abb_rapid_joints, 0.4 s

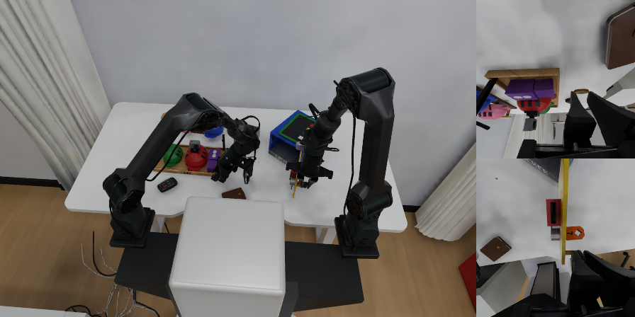R joints 27 108 -31 0 17 41, 201 -200 111, 1 1 -100, -20 -98 -1, 14. L joints -48 144 -84 24 63 29, 266 106 58, 0 52 -85, -100 7 4, 25. Camera -478 -11 983, 67 3 -74, 5 -100 0
T_ROB_R: MoveAbsJ [26.5,107.6,-31.5,-0.5,17.0,40.6], vmax, fine, tool0;
T_ROB_R: g_MoveTo 14.1;
T_ROB_L: MoveAbsJ [-47.8,143.7,-83.9,23.6,62.6,28.7], vmax, fine, tool0;
T_ROB_L: g_MoveTo 24.6;

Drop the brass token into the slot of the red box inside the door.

T_ROB_R: g_MoveTo 7.3;
T_ROB_L: MoveAbsJ [-41.8,135.5,-83.5,3.8,56.9,46.5], vmax, fine, tool0;
T_ROB_L: g_MoveTo 14.3;
